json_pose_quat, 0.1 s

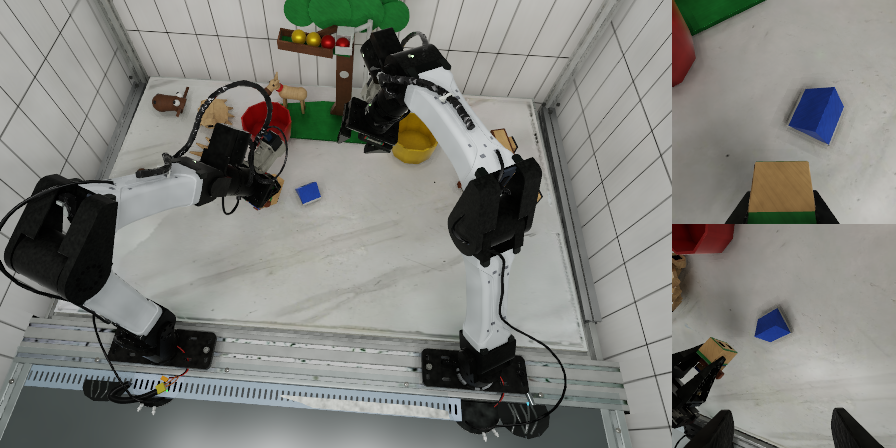R 392 -43 203, 12 41 -91, -1 -91 -41, 58. L 352 136 91, 49 -37 -79, -56 -83 4, 31. Camera -147 -41 847, 48 3 -88, 7 -100 1
{"right": {"position": [0.392, -0.043, 0.203], "rotation": [0.209, -0.976, 0.017, -0.058], "gripper": 0.058}, "left": {"position": [0.352, 0.136, 0.091], "rotation": [0.115, 0.905, -0.272, 0.307], "gripper": 0.031}}

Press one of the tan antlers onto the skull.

{"right": {"position": [0.378, -0.060, 0.247], "rotation": [0.272, -0.959, 0.079, -0.030]}, "left": {"position": [0.376, 0.059, 0.156], "rotation": [0.154, 0.795, -0.363, 0.462], "gripper": 0.000}}
